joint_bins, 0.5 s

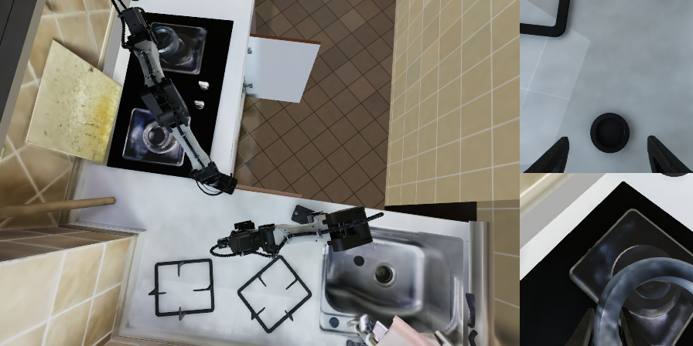R joints -134 125 111 -39 -4 -10, -382 -651 155, -35 -49 -80, -84 54 4, 24. L joints -57 81 38 -17 0 0, 176 -35 59, 27 -41 -87, -83 -56 0, 71. Camera 53 3 1070, -14 -6 -99, -38 92 0

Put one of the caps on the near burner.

125 163 169 137 141 148 0 128 128 128 128 128 128 193
